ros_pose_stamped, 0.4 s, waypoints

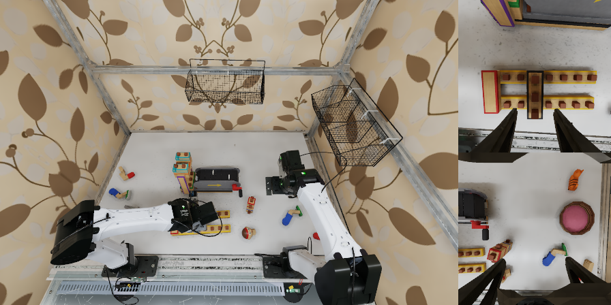R 261 -280 177, 39 1 -92, 1 -100 -1, 93. L 155 65 84, 35 2 -94, 6 -100 0, 58. Camera -112 -76 867, 63 1 -78, 1 -100 0
right_pose: {position: {x: 0.2611, y: -0.2801, z: 0.1772}, orientation: {x: -0.980, y: -0.007, z: -0.200, w: 0.005}}
right_gripper: {position: 0.0931}
left_pose: {position: {x: 0.1548, y: 0.0649, z: 0.0842}, orientation: {x: -0.984, y: -0.028, z: -0.177, w: 0.004}}
left_gripper: {position: 0.0577}

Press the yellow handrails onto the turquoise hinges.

right_pose: {position: {x: 0.2664, y: -0.2832, z: 0.1789}, orientation: {x: -0.978, y: -0.003, z: -0.207, w: -0.002}}
right_gripper: {position: 0.0940}
left_pose: {position: {x: 0.1619, y: 0.0666, z: 0.0606}, orientation: {x: -0.984, y: -0.027, z: -0.175, w: 0.008}}
left_gripper: {position: 0.0571}
